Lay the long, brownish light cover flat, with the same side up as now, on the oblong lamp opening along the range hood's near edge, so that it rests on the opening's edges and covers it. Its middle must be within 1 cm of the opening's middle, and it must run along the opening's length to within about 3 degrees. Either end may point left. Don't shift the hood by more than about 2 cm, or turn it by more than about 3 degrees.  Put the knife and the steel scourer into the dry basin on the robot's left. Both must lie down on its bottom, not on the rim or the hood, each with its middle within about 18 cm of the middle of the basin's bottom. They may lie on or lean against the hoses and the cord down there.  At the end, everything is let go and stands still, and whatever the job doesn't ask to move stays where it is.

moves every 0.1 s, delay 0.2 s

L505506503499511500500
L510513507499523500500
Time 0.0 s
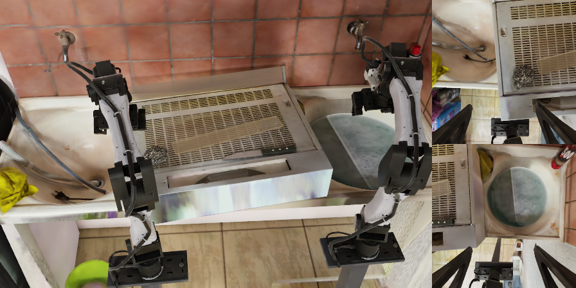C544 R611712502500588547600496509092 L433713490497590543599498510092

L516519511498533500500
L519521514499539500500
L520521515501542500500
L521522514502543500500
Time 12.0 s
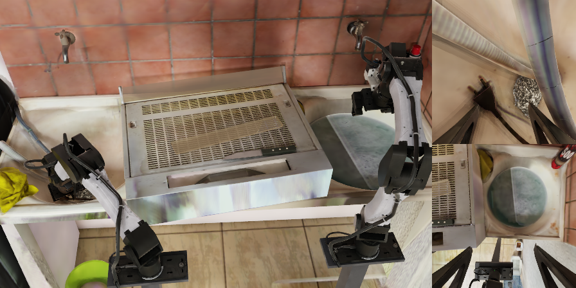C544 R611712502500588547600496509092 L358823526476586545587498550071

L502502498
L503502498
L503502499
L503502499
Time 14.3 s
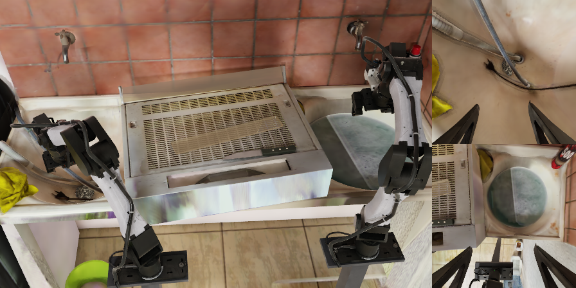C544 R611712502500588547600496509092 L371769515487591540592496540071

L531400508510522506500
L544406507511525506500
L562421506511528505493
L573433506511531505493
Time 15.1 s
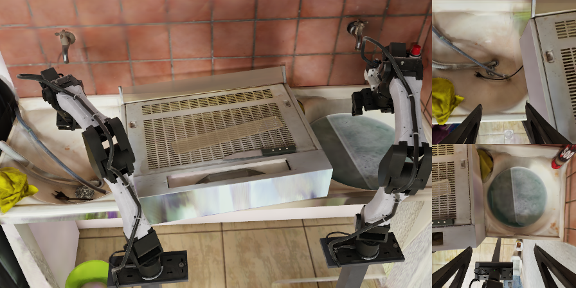C544 R611712502500588547600496509092 L403730516505588548600497495060

L588487493505530499494
L588486493505529499500
L588487492505528499495
L587488490505528499500
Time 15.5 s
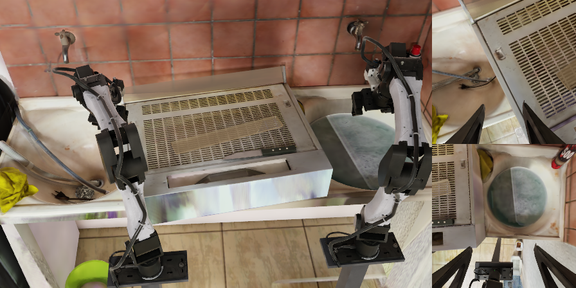C544 R611712502500588547600496509092 L431730515520588544594496466052

L586490490505527498500
L584490491505526498500
L584491490504525498500
L583491489504524497500
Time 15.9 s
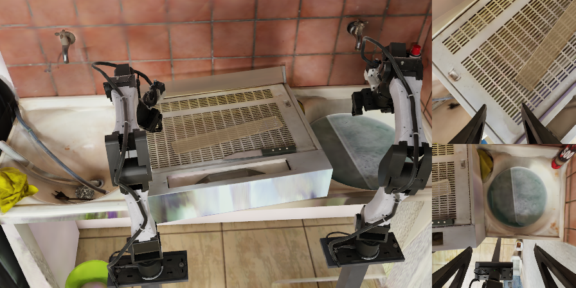C544 R611712502500588547600496509092 L456731513530587538582496443049

L582493489504523497495
L580496490502522497495
L580500491500521498500
L580500494500520498500
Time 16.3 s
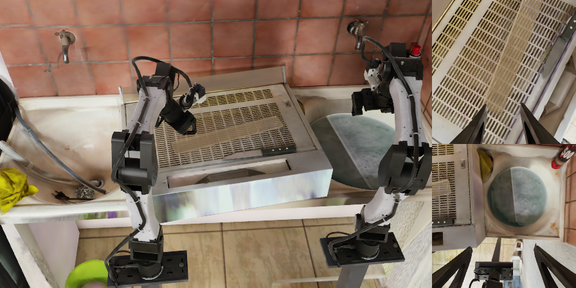C544 R611712502500588547600496509092 L488731509542586529560498420044

L580495497503520497500
L580491497504520497500
L578491497504520497500
L577493496503520497500
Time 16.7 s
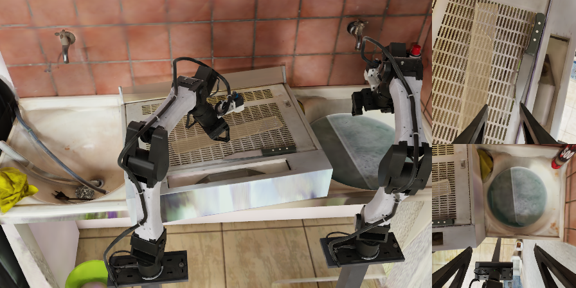C544 R611712502500588547600496509092 L511735507546587517541496409044

L561493496502516497500
L548492495502513497500
L527488496502509497500
L516485497502506496500
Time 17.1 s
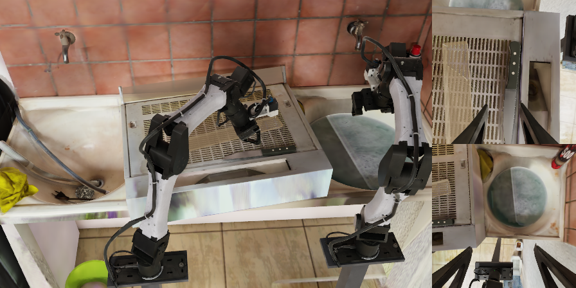C544 R611712502500588547600496509092 L534737506549587508524496403044

L509485497502505496500
L507487497502504496500
L507488496502504497500
L507488496501504497500
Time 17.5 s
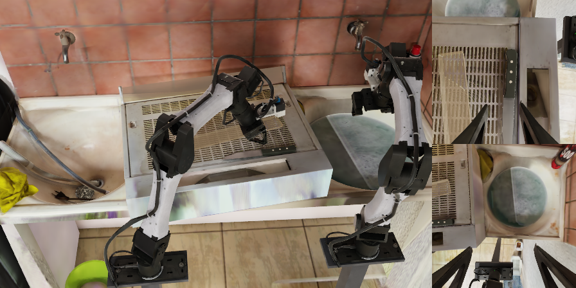C544 R611712502500588547600496509092 L538737506549587507521497402044

L506489496501504497500
L506493497501503497500
L503498497
L502499498
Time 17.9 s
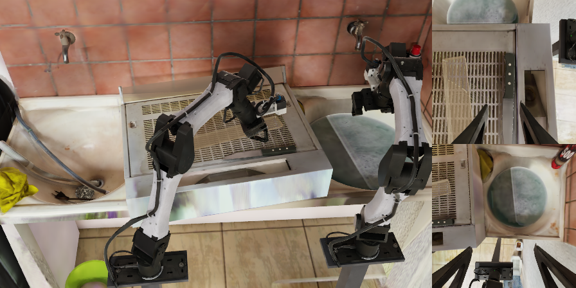C544 R611712502500588547600496509092 L539734505551586507518497402044

hold
hold
hold
hold
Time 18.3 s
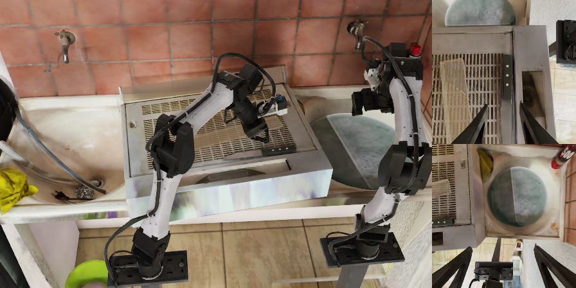C544 R611712502500588547600496509092 L540734504552585506517497401044

L507512499500500499500
L515525498500501497500
L513534494497501498500
L508533491496500499500
L503527494496498500500
L500525495496498501500
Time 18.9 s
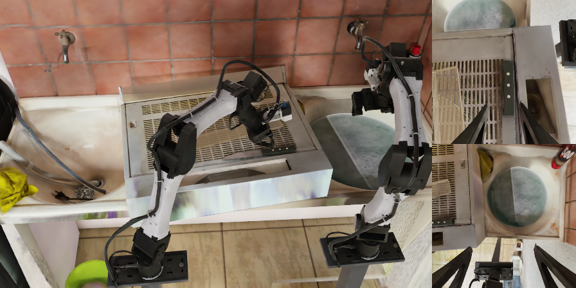C544 R611712502500588547600496509092 L545741505556583507514500401044

L499515496497498501500
L498510496497498501500
L498506496497498501500
L497506497497498501500
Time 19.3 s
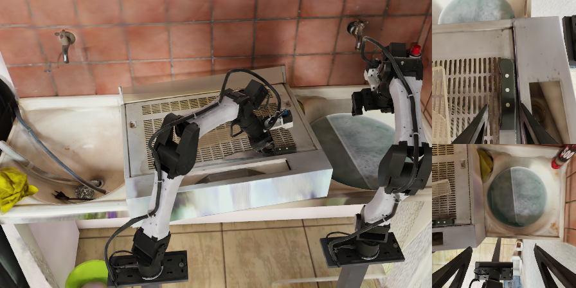C544 R611712502500588547600496509092 L546747504556583507513499401044

L497505497497498501500
L497505497497498501500
L498505497498498501500
L498503498
L498501499
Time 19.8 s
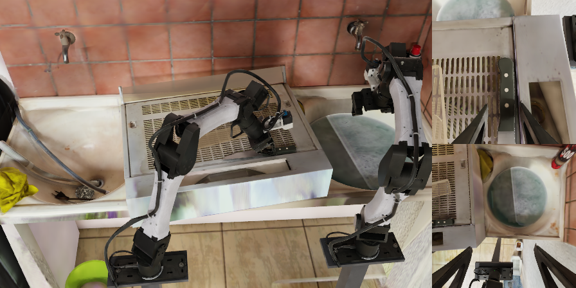C544 R611712502500588547600496509092 L546748504555583506514497401044

hold
hold
hold
hold
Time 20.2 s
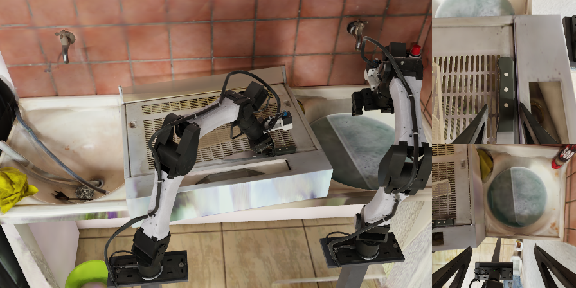C544 R611712502500588547600496509092 L546748504556583505515496401044

L499500500500500500490
L499500500500500500490
L499500501501500500481
L499499502501500500481
L500496502501500500482
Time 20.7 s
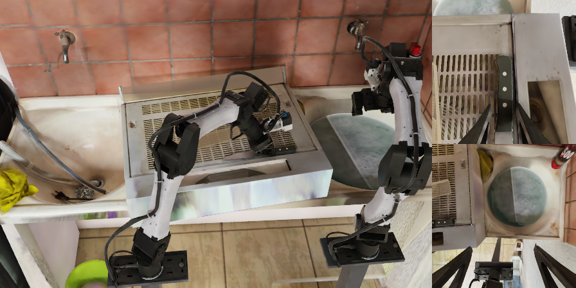C544 R611712502500588547600496509092 L546749503555583504515495401027

L500496503501500500483
L500496503502500499490
L500496503502500499490
L500485502501500500490
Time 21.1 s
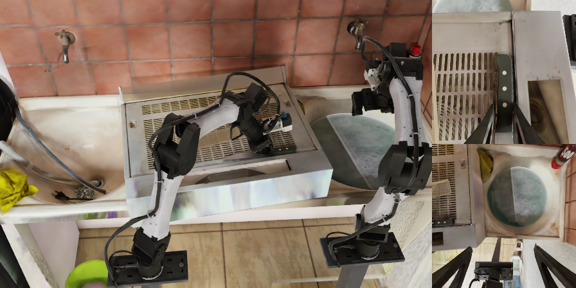C544 R611712502500588547600496509092 L546749503555583504515495401026

L499474502
L496460504
L495452508504500497490
L493456507504501496490
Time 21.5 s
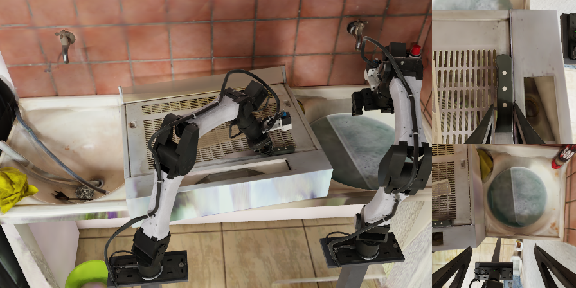C544 R611712502500588547600496509092 L544746502553585503516494401026

L491461509504501496490
L494474507503501497490
L500482506503501496490
L503491504502502497490
